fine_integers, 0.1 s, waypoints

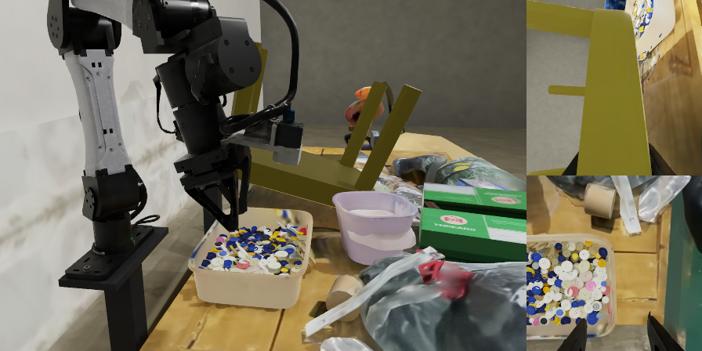R 251 -460 479, 32 0 -95, -4 -100 -1, 50. L 156 0 458, 68 -71 -16, -27 -4 -96, 46. Camera 358 -947 668, -14 95 -27, 99 14 0
25141,-46041,47896,-30924,621,-5102,5015,15646,-19,45844,-10327,19015,-17738,4572

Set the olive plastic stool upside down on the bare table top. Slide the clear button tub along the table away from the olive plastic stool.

25147,-46048,47900,-30929,619,-5109,5069,15565,-3,43220,-10194,19458,-17376,100
